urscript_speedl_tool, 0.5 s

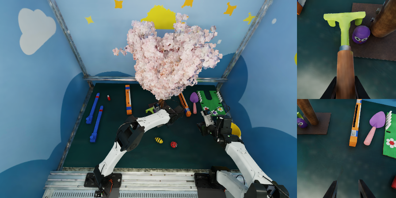R 336 746 417, -24 65 72, 95 0 32, 33. L 73 804 483, -28 81 51, 89 2 45, 22. Camera 870, 1 77 64, 100 -1 0

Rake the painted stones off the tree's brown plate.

speedl(in_tool([0.000, 0.000, 0.000, 0.00, 0.00, 0.00]), a=5) # right
rq_move(161) # right
speedl(in_tool([-0.013, 0.016, 0.010, 0.01, 0.11, -0.01]), a=5) # left
rq_move(255) # left
